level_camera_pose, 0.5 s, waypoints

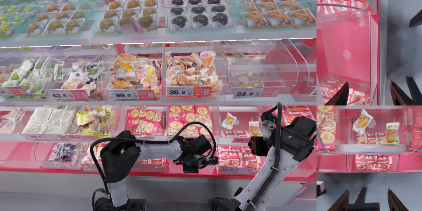R 354 587 395, 4 77 63, 100 0 -6, 55. L 122 773 430, 25 92 31, -8 34 -94, 60. Camera 750, -4 67 74, 100 6 0
R588647349504577563600500494055 L531693357525592531492534406060

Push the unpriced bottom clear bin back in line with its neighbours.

R588647349504577564600500494055 L521690350521593529493531405061
